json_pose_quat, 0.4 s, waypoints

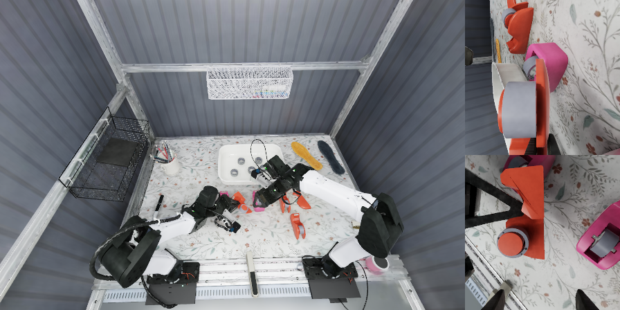R 227 -46 145, -3 49 -87, 57 -71 -42, 58. L 244 50 93, 38 -76 -53, -26 46 -85, 9. Camera -121 66 886, 63 0 -77, -2 -100 -1
{"right": {"position": [0.227, -0.046, 0.145], "rotation": [0.246, -0.923, -0.290, -0.064], "gripper": 0.058}, "left": {"position": [0.244, 0.050, 0.093], "rotation": [0.105, -0.213, 0.848, -0.475], "gripper": 0.009}}

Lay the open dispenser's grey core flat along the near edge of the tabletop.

{"right": {"position": [0.229, -0.008, 0.150], "rotation": [0.283, -0.908, -0.296, -0.089]}, "left": {"position": [0.243, 0.048, 0.093], "rotation": [0.102, -0.210, 0.848, -0.476], "gripper": 0.000}}
